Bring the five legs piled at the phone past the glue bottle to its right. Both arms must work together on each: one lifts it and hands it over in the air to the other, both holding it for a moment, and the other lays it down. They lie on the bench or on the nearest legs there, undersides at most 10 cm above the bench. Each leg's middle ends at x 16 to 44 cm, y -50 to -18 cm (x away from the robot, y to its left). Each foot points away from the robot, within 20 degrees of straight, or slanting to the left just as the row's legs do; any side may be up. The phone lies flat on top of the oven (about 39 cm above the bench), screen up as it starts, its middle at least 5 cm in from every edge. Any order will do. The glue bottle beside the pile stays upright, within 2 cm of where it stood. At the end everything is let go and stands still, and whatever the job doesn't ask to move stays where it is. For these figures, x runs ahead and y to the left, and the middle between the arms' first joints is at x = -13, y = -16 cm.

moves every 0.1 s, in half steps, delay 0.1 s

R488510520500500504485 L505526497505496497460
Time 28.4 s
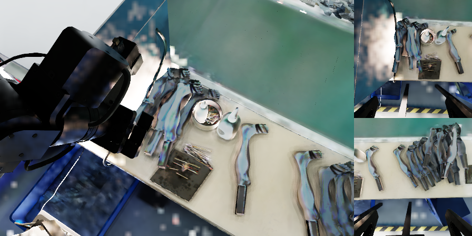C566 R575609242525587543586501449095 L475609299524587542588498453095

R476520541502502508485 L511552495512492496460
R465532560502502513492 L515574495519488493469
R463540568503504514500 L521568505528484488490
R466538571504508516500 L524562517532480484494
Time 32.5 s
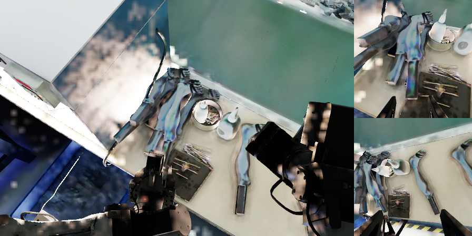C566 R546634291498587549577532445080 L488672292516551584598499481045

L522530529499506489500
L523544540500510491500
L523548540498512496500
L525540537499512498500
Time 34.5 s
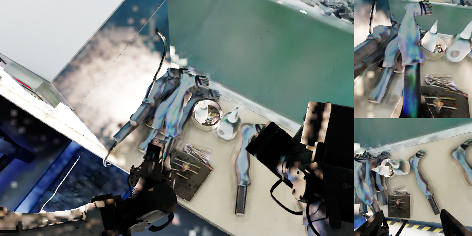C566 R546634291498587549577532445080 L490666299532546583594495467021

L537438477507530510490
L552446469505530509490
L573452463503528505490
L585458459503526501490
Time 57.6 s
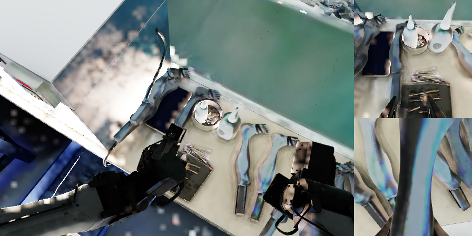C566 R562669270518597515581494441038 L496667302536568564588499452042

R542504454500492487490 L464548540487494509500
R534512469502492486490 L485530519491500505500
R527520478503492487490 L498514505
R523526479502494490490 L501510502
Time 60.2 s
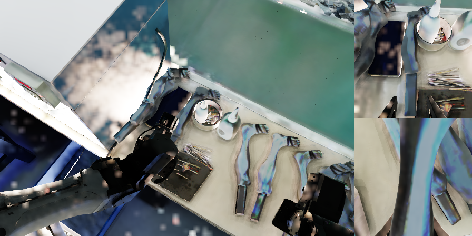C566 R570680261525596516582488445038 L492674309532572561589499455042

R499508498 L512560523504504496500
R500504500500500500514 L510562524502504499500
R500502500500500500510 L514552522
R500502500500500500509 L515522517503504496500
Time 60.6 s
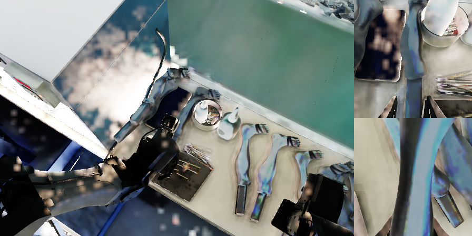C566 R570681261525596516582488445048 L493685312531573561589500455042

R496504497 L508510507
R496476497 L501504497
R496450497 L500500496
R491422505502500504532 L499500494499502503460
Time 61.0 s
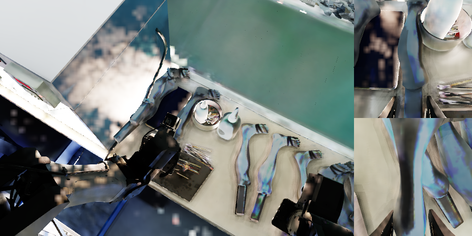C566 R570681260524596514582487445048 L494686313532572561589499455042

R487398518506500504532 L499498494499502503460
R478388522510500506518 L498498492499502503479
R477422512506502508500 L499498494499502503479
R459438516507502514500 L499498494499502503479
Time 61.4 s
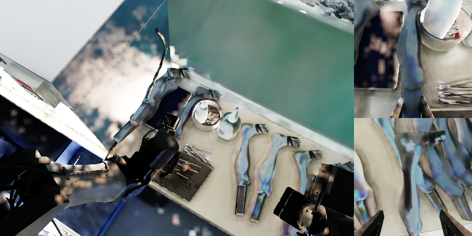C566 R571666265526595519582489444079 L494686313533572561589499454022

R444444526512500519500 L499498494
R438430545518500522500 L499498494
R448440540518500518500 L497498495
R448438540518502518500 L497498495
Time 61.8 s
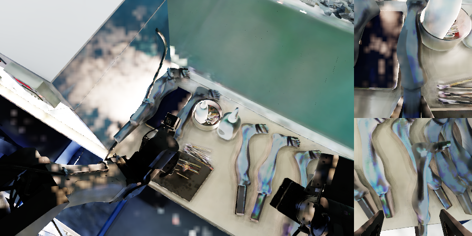C566 R566660270520595524583497444079 L494685313532572561589499454022

R444438540517502521500 L496498497
R438424551521502523500
R449438541518502518500
R447444538517502521500 L498488501502500499490
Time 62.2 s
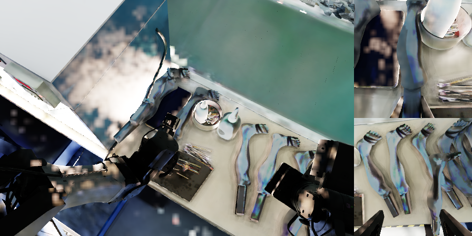C566 R560651277514593533582508443079 L493685313532573561589499454022

R443448538514502522500 L498474501504500498490
R438434551519502524500 L497460504507500496490
R448446544514500520500 L501464506506500495490
R438440549516500523500 L504430507514500488490
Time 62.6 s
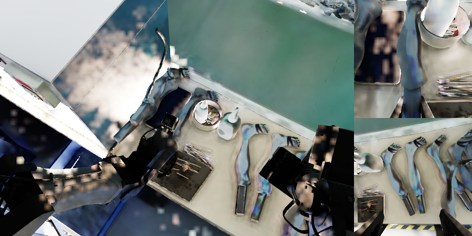C566 R555644282509591540581517444079 L492683312532573561588500453022

R427430559519502529500 L503398505520502486490
R438440549517500525500 L510380497523504484490
R455460530512500519500 L513380491525504483490
R473486505502500513500 L516402483521506489490
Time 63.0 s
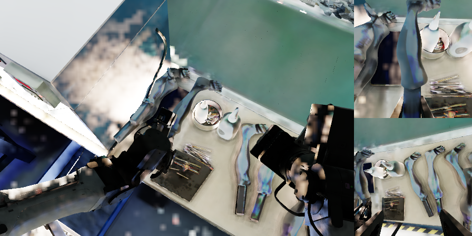C566 R548635291501588548579529446079 L493667310539565566587498451022

R480494501500500509500 L530426471516506492490
R483492502501500506500 L547438465514504493490
R484492504501498506500 L561442460512504492490
R484492504 L567450459511502490490
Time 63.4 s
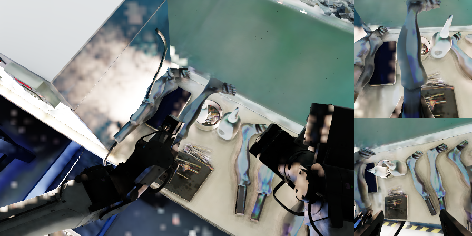C566 R547635290500588548577531444079 L499660302544563564582501443022

R488492504 L567456464508498489490
R494496501 L569466463507496487490
L546476481505492488490
L548474480505492488490
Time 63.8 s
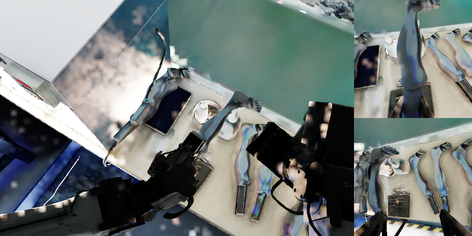C566 R546634291497588548577532445079 L508658292548562562578502437022

L555470477505494488490
L568466470504494487490
L557470476504496487490
L546474484504492487490
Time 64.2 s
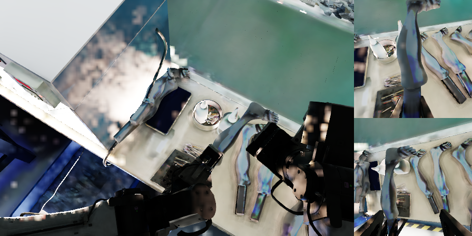C566 R546634291497588548577532445079 L516656285551562561575503434022

L538476487504492487490
L539476489504492487490
L539474489503494487490
L536474495503492487490
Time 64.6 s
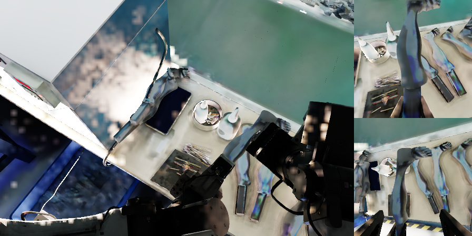C566 R546634291497588548577532445079 L520656282551561560575503433022

L531476500503492487490
L529478499505492488490
L526480498504492489490
L529478499504492489490
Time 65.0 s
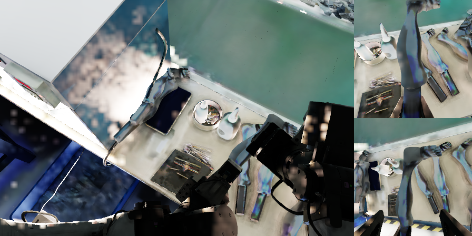C566 R546634291497588548577532445079 L523656279552562560574503433022

L529478499503492487490
L522478504504492487490
L517482507505492488490
L516482510505492488490
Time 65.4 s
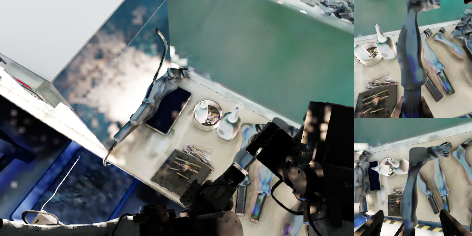C566 R546634291497588548577532445079 L524655278552562559574502432022

L514482511504490489490
L516482510504492489490
L516482510503492487490
L516482510504492489490
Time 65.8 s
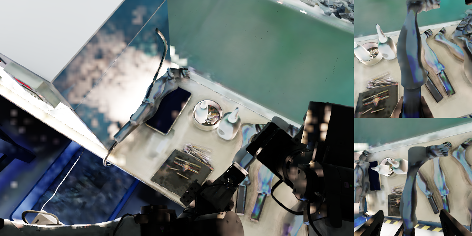C566 R546634291497588548577532445079 L525655279551561560575503434021

L513482507504494489490
L511486504502496490490
L505490502501498493490
L503496501
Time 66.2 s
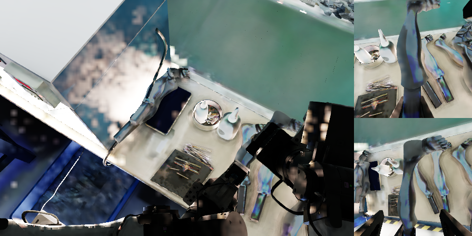C566 R546634291497588548577532445079 L526653279552558563577500436021

hold
hold
hold
hold
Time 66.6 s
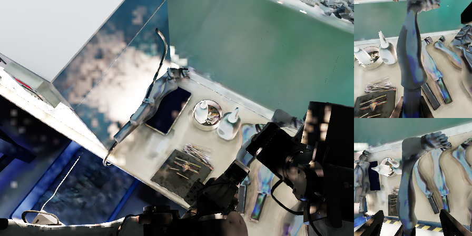C566 R546634291497588548577532445079 L526653280553557563577499436021

R496506504493500499500
R492512506488500499500
R484522508474500497500
R478530505464500496500
R474536502455500496500
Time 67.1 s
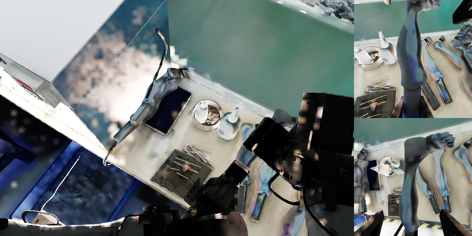C566 R544635294497591542578528444079 L526653280553557563577499436021

R476542492451500496500
R482560487453502495500
R487576482459502494500
R494582479469502496500
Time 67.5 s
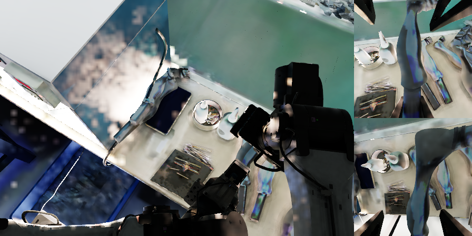C566 R540643298498597524579516441079 L526653280553557563577499436021

R499576485480502497500
R503552487489502496500
R502532495494502496500
R502512499
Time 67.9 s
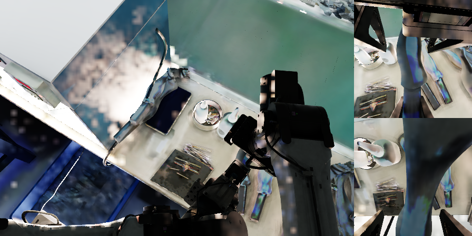C566 R539651296498599517579512440079 L526653280553557563577499436021

R503506496
R501502493496500497460
R501498493496500497460
R501498493496500497460
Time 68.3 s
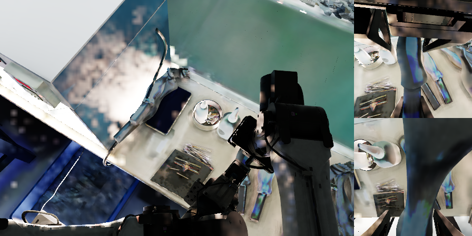C566 R540651296499598517579511440040 L526653280553557563577499436021

R499498494496500497460
R499498494496500497461
R499498494496500497461
R499498494496500497461
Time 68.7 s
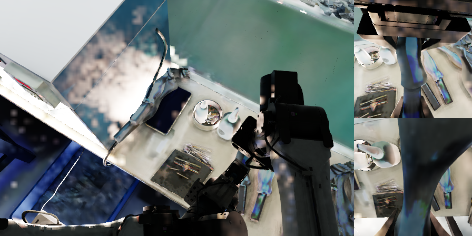C566 R540651296499598517579511440039 L526652280553557563577499436021

R499498494
R499498494
R499500494 L499504498
R498502496 L496506497499502503535
L496504497499502503535
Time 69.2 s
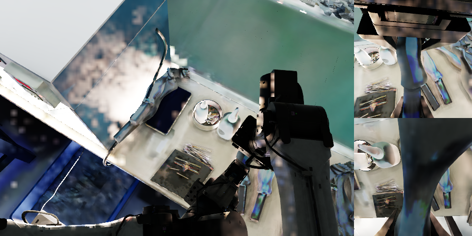C566 R540651296500598517579510440039 L527652280553557563577499436026

L496504497499502503529
hold
R504500503
R504498503
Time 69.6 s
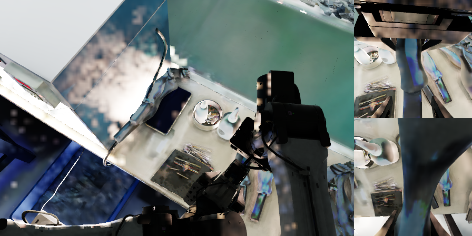C566 R539651295500599515579509440039 L526653279553557562577499436055

R509516509 L486486485
R515534512 L472474471
R528550506 L452470480
R538560496 L433476500
R560556476496498500490 L431496528503490514482
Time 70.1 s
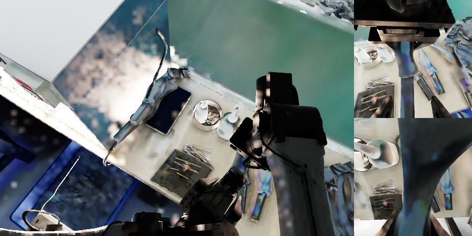C566 R541657296500599514579508439039 L521647275557557560574497432055

R571542467495496498490 L440510546504486525482
R574530460496492497490 L451518554504486534489
R552518469498490496490 L464512540503490528500
R550512466498490496490 L471506539503492528500
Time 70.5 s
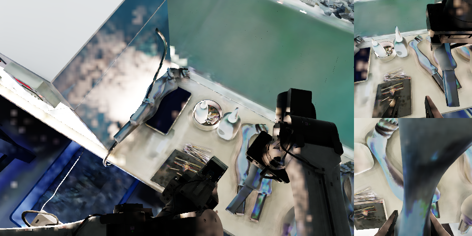C566 R552665289501600508578504438039 L512648281546562564578506438037

R555508463497488495490 L469506540502492530500
R566512453495488494490 L464508549502490535500
R556504460497490495490 L472508539503494528500
R553516462499492494490 L465512542502494535500
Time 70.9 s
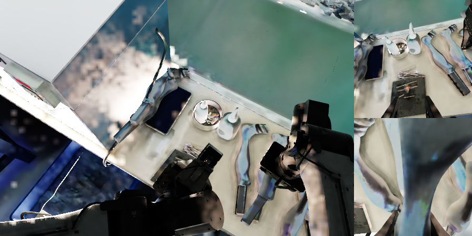C566 R561669284502600504580500440039 L508649287535567566579517441037

R547530465499490494490 L456512551503492541500
R537526470500490496490 L463508550503492537500
R525530483503492496490 L456508556503490541500
R519540493505494497490 L447510560503490546500
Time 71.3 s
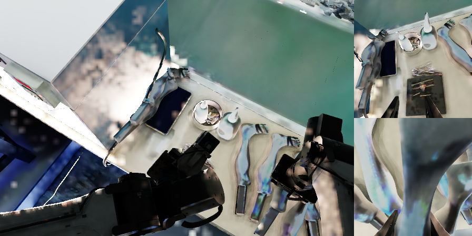C566 R566675280503600501582498442039 L502650294521571567577530444037

R509534495504496498490 L457506553504490538500
R505522497 L450506557506490542500
R506510499 L445504559507490546500
R504508496 L454502555506490539500
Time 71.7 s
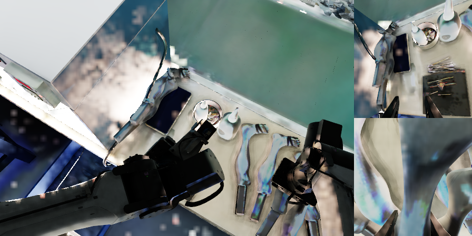C566 R567678280504600503582498443039 L495652302505574567573543447037

R503510492 L448508557507490537500
R502510490 L445512559506492535500
R502508490 L440516568506490535500
R501504493 L456512551507492528500
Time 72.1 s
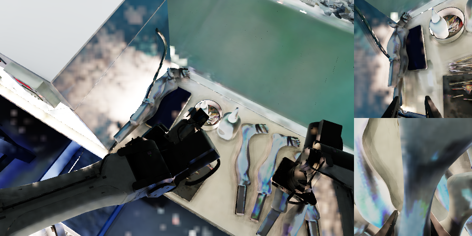C566 R567679280504600503582498443039 L487654310490573568568555451037

L467518541505498520500
L473520536506500512500
L472524537506498508500
L472522534505498506500
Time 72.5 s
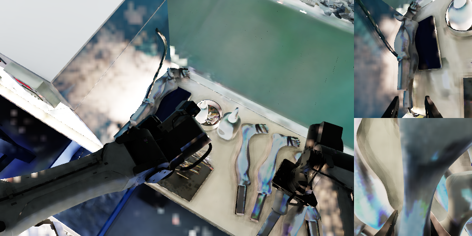C566 R568679279504600503583498444039 L482658315484572567564560451037

L483514529506498504500
L488510526505498502500
L489508523
L488510522
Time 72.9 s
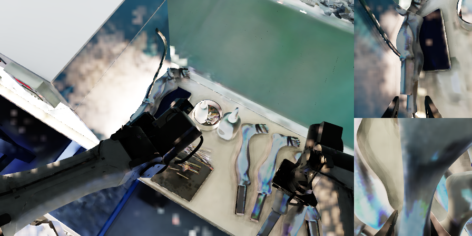C566 R568679279504600503583498444039 L479659318483571568563561452037

L488512520
L489512519
L494508514
L496506511
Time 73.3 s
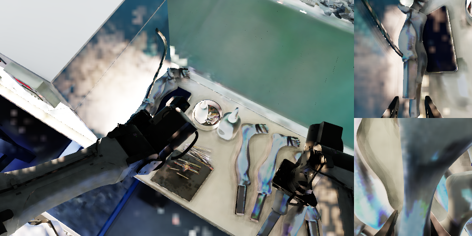C566 R568679279504600503583498444039 L477661320482571569563562453037

L499504507
L499504507
L498504505
L498502505
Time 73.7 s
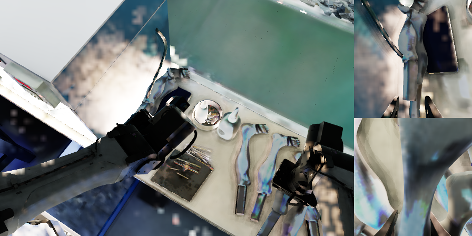C566 R568679279504600503583498444039 L477661320483570569563562452037

L500504504
L499504503
hold
L498504501
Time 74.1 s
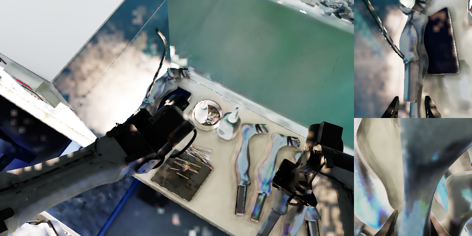C566 R568679279504600503583498444039 L477661321483570569563562453037

L500504500
L500504500
hold
hold
hold
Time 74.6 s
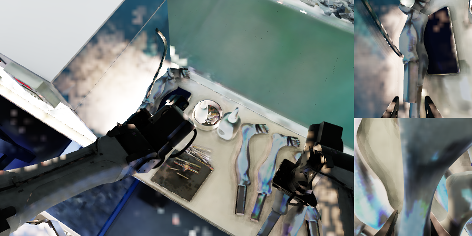C566 R568679279504600503583498444039 L477661321483570569563562453037

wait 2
R500506500 L496506506502500499500
R500512500 L494512514504500496500
R500510500 L478530522
R502506504 L468542530
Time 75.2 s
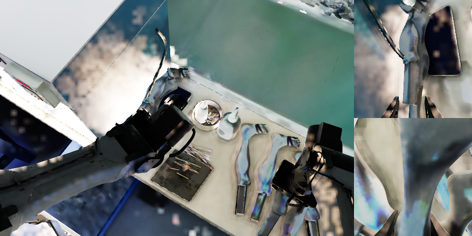C566 R567680279504600502583498444039 L475664322482570569565562455037

R503504505504498498514 L476546532502504499500
R504504507504498498510 L490542534500506500500
R503504505502500499509 L505526524500508500500
R503502505 L509510513500508500500
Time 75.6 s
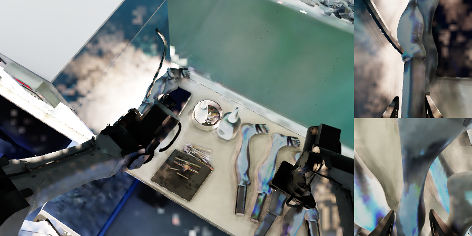C566 R567681279504600503583498444049 L470672326480570568564562455037

R502472504 L509498504502506499500
R502444504 L507494501
R493416508506500499530 L505496497500504500463
R485398510512500501530 L505494497500504500463
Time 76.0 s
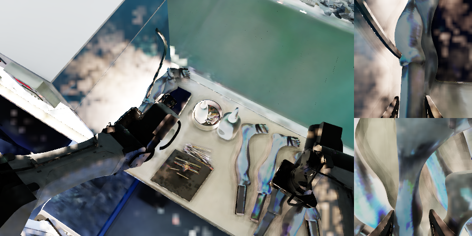C566 R568676280505600504583498444062 L470672326481570569564562455027

R477394507513502503517 L504494496500504500474
R479422502509502504500 L505494497500504500474
R464432509513504507500 L504494496500504500474
R450438512518504509500 L505494497
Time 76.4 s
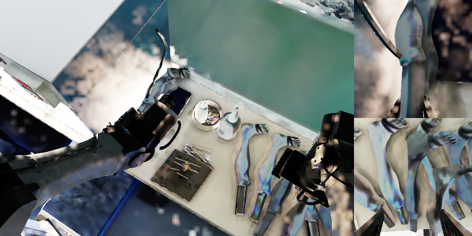C566 R567663281505599511582502443078 L470672326481570569564562455027

R439426522525504510500 L504494496
R450434521523504506500 L503494496
R452436520524504508500 L501494497
R450440521525506510500 L504494498
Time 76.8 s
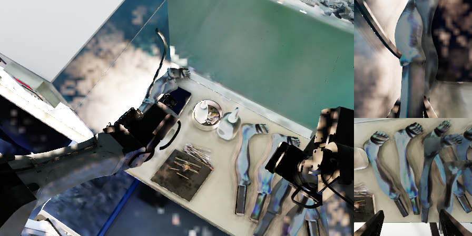C566 R559652284503597523581511443078 L470672326481570569564562455027

R445434528530506510500 L504494498
R454446525524506508500 L504496500
R454442528527506509500 L508492498506504495490
R455440530529506508500 L513490495512506492490
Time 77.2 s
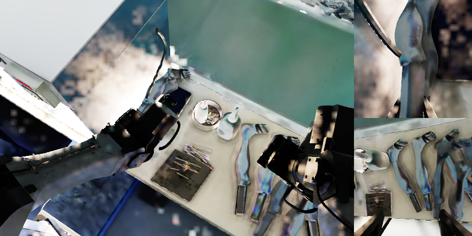C566 R553643286500594534580521443078 L470671326481570569563562454027

R448430535533506508500 L517488494515506490490
R457440531529504508500 L518488500515504490490
R473462522519504506500 L527478500525506483490
R488484517511504504500 L533468494535508476490
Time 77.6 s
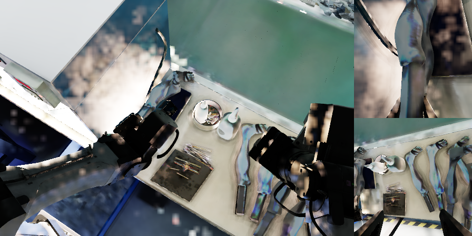C566 R546635289498589546578530445078 L472671323487568572563562453027

R494494514505502502500 L540450486545508470490
R493496513 L545432486554506466490
R495496512 L551416485558504464490
R495496512 L551406481559502466490
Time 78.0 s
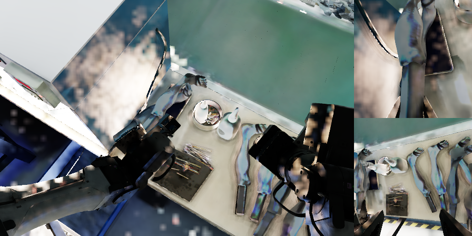C566 R546634289498588547577531445078 L477669315501557582565562456027

R495496512 L539414489548496471490
R497498508 L544426485535498476490
R498498505 L549440477524500481490
L557450467519504484490
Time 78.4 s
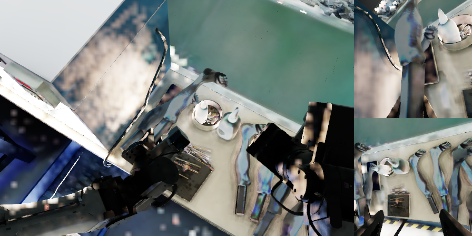C566 R546634291498588548578532445078 L485662310512543590566564461027

L546456477514502484490
L549456477512502485490
L554458475509502487490
L567460464507506487490
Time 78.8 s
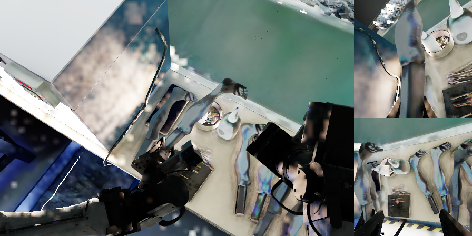C566 R546634291498588548577532445078 L494659302521540589563564456027

L554468473505504488490
L549476473504502491490
L550478470504504494490
L561474465504506494490
